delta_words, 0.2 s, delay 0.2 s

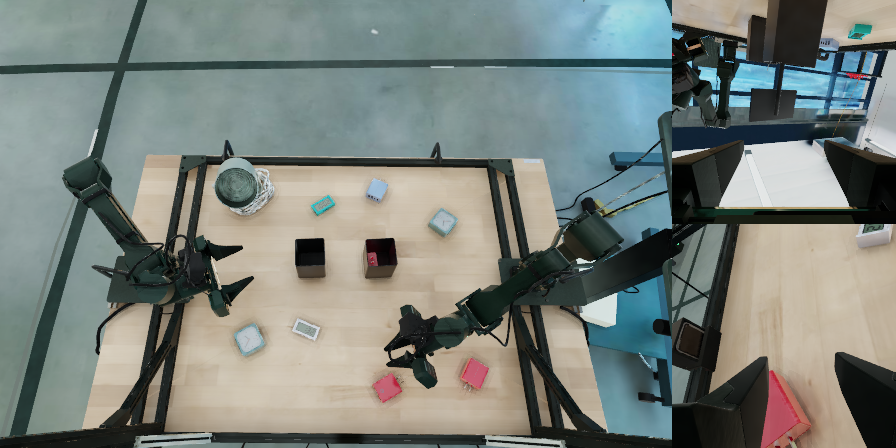R 132 968 103, -79 53 -31, -3 46 89, 35. L -204 874 292, 92 6 39, -40 14 91, 80. Camera 1056, 1 91 41, 100 -1 0

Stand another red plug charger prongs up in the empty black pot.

R right 27 up 4 near 22 tipaway 13 ccw 13 tipleft 11 open 1 L right 0 tipaway 0
